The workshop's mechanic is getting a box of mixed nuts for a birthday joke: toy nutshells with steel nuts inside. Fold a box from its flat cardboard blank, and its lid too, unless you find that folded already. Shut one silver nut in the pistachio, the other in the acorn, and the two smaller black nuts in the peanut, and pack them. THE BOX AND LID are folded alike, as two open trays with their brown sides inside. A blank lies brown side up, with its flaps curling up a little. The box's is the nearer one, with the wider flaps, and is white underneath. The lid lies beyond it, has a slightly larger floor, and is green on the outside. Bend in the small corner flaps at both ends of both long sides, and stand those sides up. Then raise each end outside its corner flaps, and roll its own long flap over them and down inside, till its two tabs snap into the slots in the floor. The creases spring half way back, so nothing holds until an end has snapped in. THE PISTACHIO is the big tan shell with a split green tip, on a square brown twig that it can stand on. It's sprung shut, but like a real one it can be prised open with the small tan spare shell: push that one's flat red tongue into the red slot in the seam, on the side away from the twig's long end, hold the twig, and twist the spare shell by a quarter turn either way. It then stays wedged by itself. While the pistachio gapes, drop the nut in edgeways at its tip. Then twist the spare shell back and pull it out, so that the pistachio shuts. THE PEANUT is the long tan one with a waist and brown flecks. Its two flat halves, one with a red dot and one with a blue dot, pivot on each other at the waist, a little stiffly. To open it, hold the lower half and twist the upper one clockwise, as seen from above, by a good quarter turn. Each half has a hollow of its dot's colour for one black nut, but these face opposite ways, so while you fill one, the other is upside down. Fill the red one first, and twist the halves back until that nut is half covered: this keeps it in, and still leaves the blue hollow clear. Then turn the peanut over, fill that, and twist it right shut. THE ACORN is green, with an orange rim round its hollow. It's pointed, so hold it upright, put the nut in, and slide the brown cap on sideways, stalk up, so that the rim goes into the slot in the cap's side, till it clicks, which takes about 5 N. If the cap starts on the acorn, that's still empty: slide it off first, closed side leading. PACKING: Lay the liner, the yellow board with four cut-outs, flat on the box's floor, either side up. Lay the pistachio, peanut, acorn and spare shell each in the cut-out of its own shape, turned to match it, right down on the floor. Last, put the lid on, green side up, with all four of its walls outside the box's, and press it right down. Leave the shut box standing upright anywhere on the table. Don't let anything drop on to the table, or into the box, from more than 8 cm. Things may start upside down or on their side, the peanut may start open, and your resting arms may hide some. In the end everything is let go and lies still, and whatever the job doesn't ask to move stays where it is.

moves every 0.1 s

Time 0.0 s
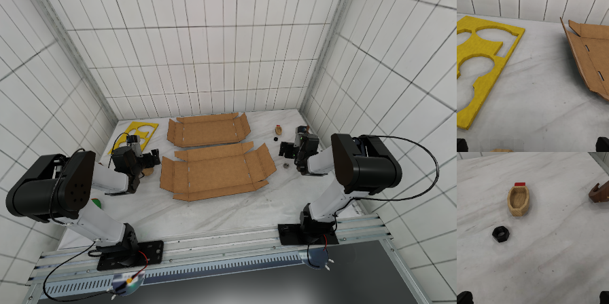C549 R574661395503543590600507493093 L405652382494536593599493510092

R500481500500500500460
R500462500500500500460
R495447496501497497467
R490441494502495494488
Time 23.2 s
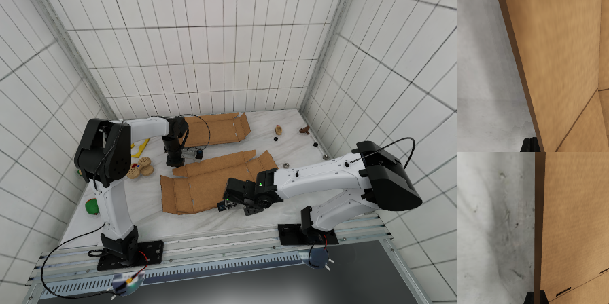C549 R519662330485588544475453585002 L444667372499600499507499400000

L508499483
L510500481
L512502480
L513505478
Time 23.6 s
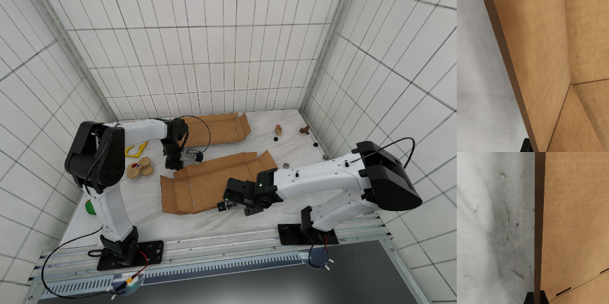C549 R519662330485588544475453585002 L445665366499600500506500400000

L514506479497499499500
L515504481
L515502487
L514499492502498498500
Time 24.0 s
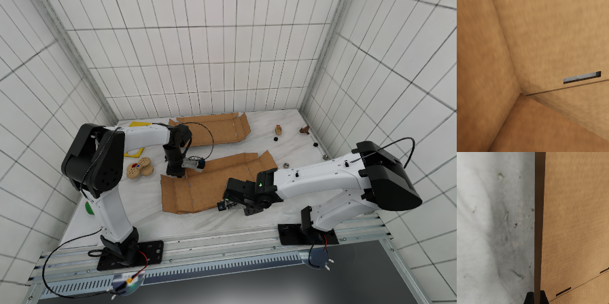C549 R519662331485588545476453585002 L447667359497600496505496400000

L515498497502497497500
L516499499503497497500
L518499499503497497500
L520500497502498497500
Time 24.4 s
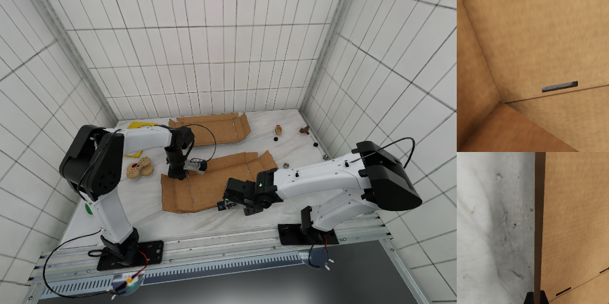C549 R519662331485588545477453585002 L449667356497600496506496400000

L521499498503498497500
L521499498503498497500
L517483500503498497500
L513467503503497497500
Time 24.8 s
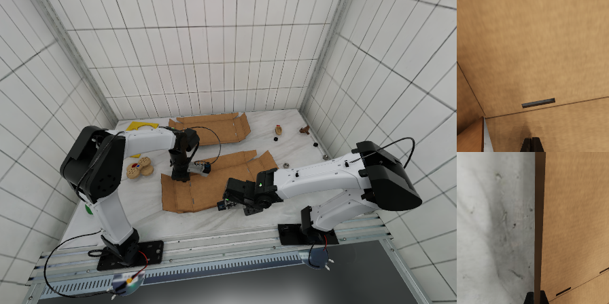C549 R519662331485588545477453585002 L453666353496600495505496400000

L510453505503497497500
L509447505503496497500
L508461490502491497500
L507477475500485498500
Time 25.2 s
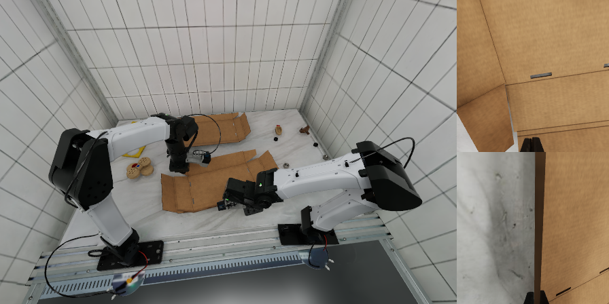C549 R519662331485588545477453585002 L454652354499600500509500400000

L508491463499478499500
L509499460499474499500
L511502461500470498500
L511502463501468498500
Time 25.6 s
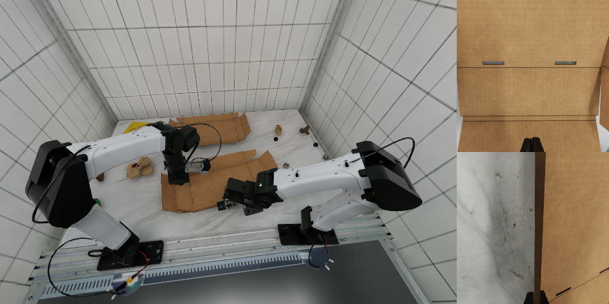C549 R519662331485588545477453585002 L455651339497600497528498404000

L512501464502467497500
L512501464502467497500
L512502467502468497500
L512502472502470498500
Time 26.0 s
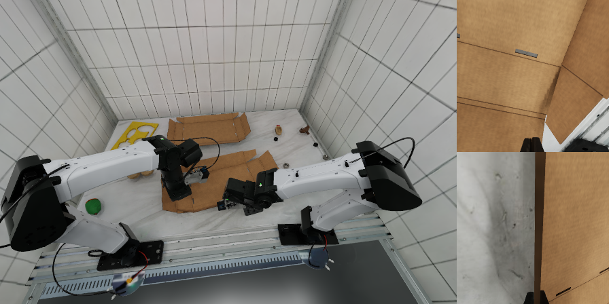C549 R519662331485588545477453585002 L456651325498600498552499414000

L511502478502473498500
L509501488501480498500
L508501492501483498500
L508501493502485498500
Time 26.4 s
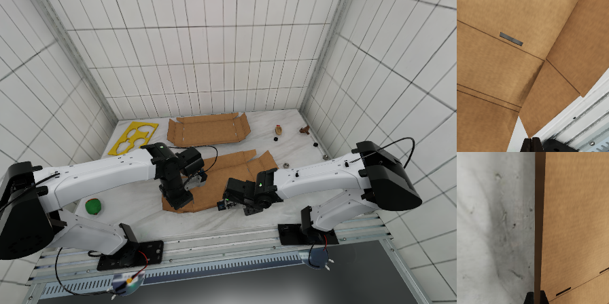C549 R519662331485588545477453585002 L456651319499600498566499425000

L508501491502487498500
L508500492502489498500
L508500495502489498500
L508501495501490498500
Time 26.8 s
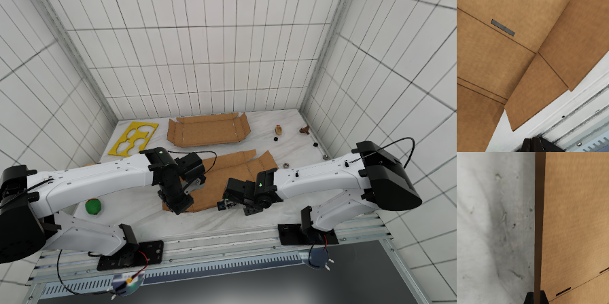C549 R519662331485588545477453585002 L457651315499600498572500430000

L508501495501490498500
L508500495501491498500
L507500498502493498500
L507500500502495498500
